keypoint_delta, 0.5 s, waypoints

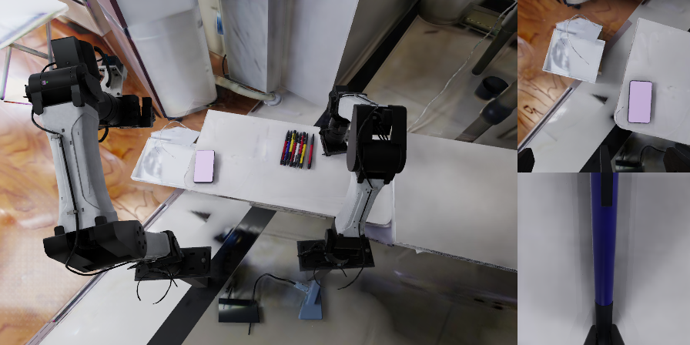R 223 825 501, -1 100 0, 12 0 -99, 9. L -306 537 423, -1 88 47, 100 -2 4, 95. Camera 841, -1 89 46, 100 1 0

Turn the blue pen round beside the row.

R503502501502500492501499503 L500500500
